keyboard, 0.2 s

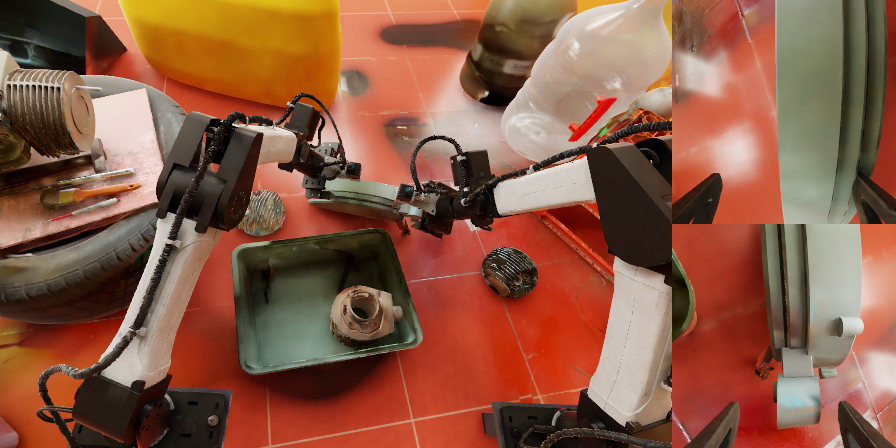R 245 663 397, -33 86 39, 27 -31 91, 71. L 44 674 496, 59 78 21, -18 38 -91, 93. Camera 797, 6 88 47, 100 -6 0

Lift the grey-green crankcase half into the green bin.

R> f3 w2 L> d1 r3 w3
